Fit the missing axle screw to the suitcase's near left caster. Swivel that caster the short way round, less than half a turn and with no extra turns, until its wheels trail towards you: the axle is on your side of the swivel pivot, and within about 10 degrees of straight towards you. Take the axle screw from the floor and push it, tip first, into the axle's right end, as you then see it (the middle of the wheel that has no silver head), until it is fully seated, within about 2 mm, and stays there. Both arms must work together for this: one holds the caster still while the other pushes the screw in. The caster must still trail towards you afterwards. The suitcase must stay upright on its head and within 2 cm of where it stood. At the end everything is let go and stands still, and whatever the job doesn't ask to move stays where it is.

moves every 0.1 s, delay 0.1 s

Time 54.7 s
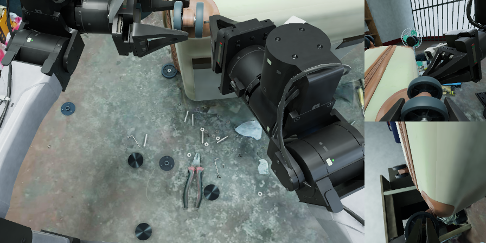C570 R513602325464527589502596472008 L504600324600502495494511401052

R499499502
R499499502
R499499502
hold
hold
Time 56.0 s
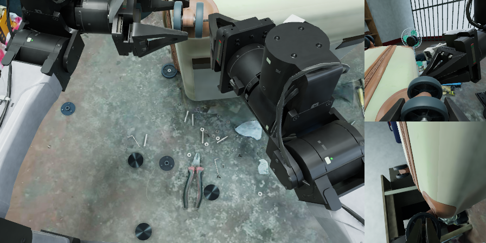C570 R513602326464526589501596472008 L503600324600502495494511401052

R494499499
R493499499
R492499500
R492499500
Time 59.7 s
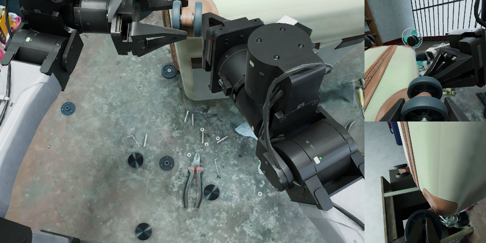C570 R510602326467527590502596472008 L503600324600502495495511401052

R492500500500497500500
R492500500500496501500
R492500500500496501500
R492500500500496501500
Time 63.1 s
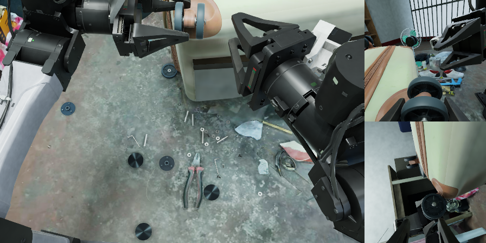C570 R519594316452521585499597476039 L504600323600502494493511401052

R528516498496512494500
R525514498496511495500
R519511501497509496500
R514509503497508497500
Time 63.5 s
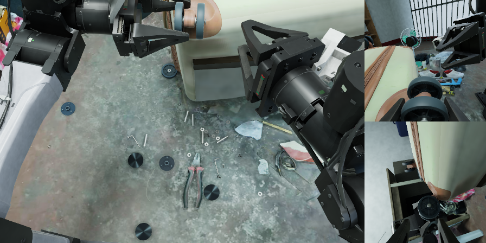C570 R523596314457524587501597474039 L504600323600502494493511401052

R509506504498506498500
R506502503499504499500
R503500502
hold
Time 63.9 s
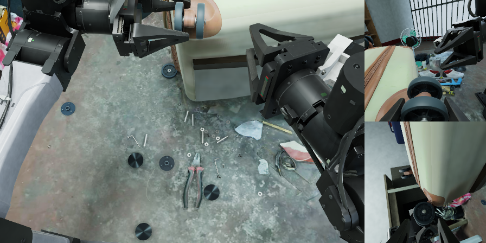C570 R526599315462527589502596472039 L504600323600502494493511401052

hold
R499498501
R499498501
R499498501
R499498501
R499498500
R499498500
R499499500
R499498500 L500500500500500500540
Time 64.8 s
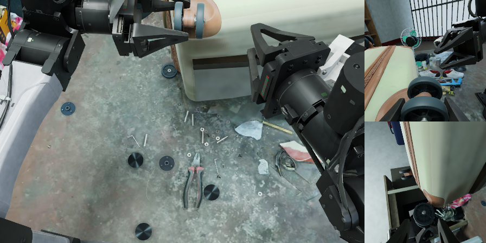C570 R526599315463527589502596472039 L504600323600502494494511401052

R499499500 L501500500500500500540
R498498500 L500505498497501500525
R499499500 L500514497493503501500
R499499500 L501516496491503502500
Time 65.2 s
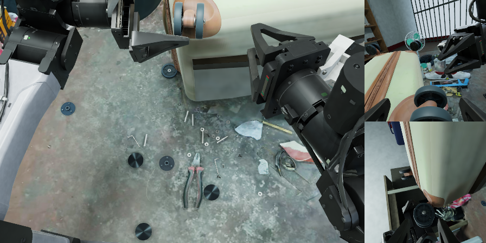C570 R526599315463527589502596472039 L504596325600501497497519402091

R499499500 L501516496492503502500
R499498500 L500513496493503502500
R499499501 L500511496494503501500
L500506496496503501500
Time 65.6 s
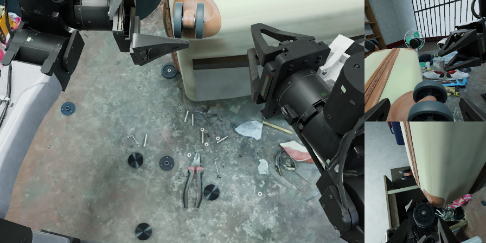C570 R526599315463527589502596472039 L504599325600502497497514401092

L500503496498502501500
L500499497
L500498498
L500496498
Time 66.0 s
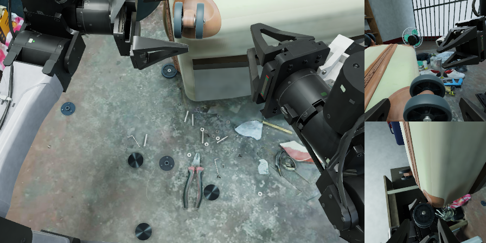C570 R526599315463527589502596471039 L504601324600503496495509401092

R500498500 L495495499
R500498500 L489494499
R500498500 L484494500
R500498500 L480494500
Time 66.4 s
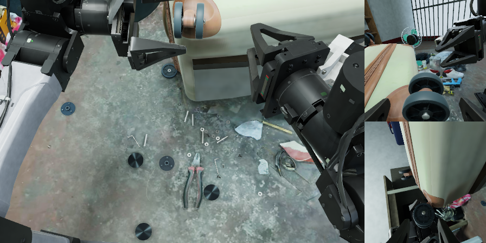C570 R526599315463527589502596471039 L502601324600503495495509401092

R500498500 L479495499502497499500
R500498500 L479495499501495499500
L479495498501491499500
L480495499501490500500
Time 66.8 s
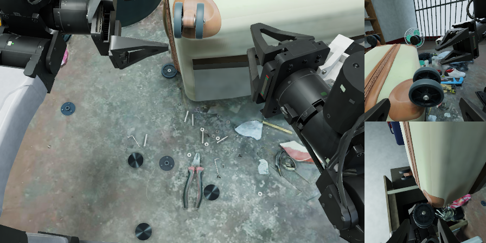C570 R526599315463527589502596471039 L496599324600502499498511401092

L483496500500490500500
L486498503499491500500
L489503505498491500500
L490505508497491500500
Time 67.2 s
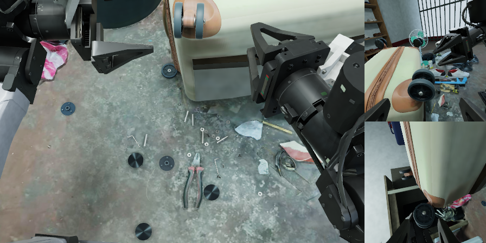C570 R526599315463527589501596472039 L490595321600502504504514401092

L490506509496491500500
L490504509497491500500
L490504509497490500500
L491504509497491500500
